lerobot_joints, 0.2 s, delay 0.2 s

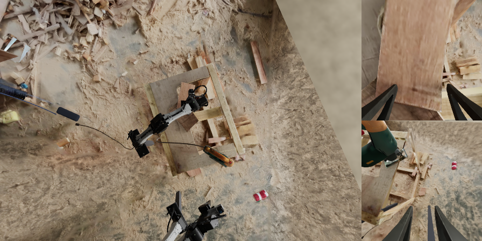R joints 5 56 56 -53 -4 5, 262 -277 903, 59 11 -80, 5 -99 -10, 40. L joints 2 136 121 -71 -19 -60, 476 379 762, 5 33 -94, 88 -45 -11, 91. Camera 280 156 2164, 6 10 -99, 88 -48 0
{"right_j1.pos": 4.7, "right_j2.pos": 56.2, "right_j3.pos": 55.8, "right_j4.pos": -52.8, "right_j5.pos": -3.9, "right_j6.pos": 5.0, "right_grip.pos": 43, "left_j1.pos": 1.8, "left_j2.pos": 136.4, "left_j3.pos": 121.1, "left_j4.pos": -71.1, "left_j5.pos": -19.2, "left_j6.pos": -59.6, "left_grip.pos": 96}

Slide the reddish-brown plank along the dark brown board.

{"right_j1.pos": 4.7, "right_j2.pos": 56.2, "right_j3.pos": 55.8, "right_j4.pos": -52.8, "right_j5.pos": -3.9, "right_j6.pos": 5.0, "right_grip.pos": 43, "left_j1.pos": 0.1, "left_j2.pos": 143.3, "left_j3.pos": 128.1, "left_j4.pos": -75.7, "left_j5.pos": -24.3, "left_j6.pos": -62.0, "left_grip.pos": 97}
